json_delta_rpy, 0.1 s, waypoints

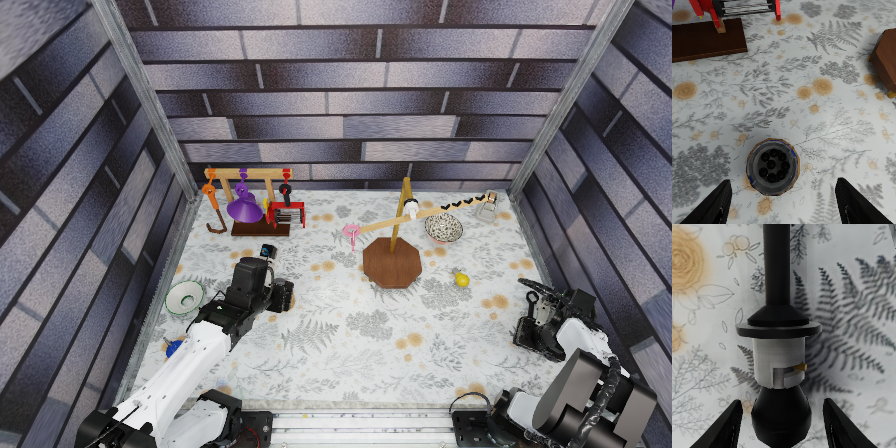R 190 -433 27, 26 -10 -96, -43 -90 -2, 59. L 295 207 138, 69 -21 -69, -25 -97 4, 73. Camera -120 59 893, 63 0 -78, 0 -100 0

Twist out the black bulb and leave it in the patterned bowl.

{"right": {"position": {"x": -0.1, "y": 1.8, "z": -2.3}, "rotation": {"roll": 0.2, "pitch": 0.4, "yaw": 0.1}, "grip": 0.52}, "left": {"position": {"x": -0.3, "y": 0.4, "z": -0.4}, "rotation": {"roll": -0.1, "pitch": 0.3, "yaw": -0.1}}}
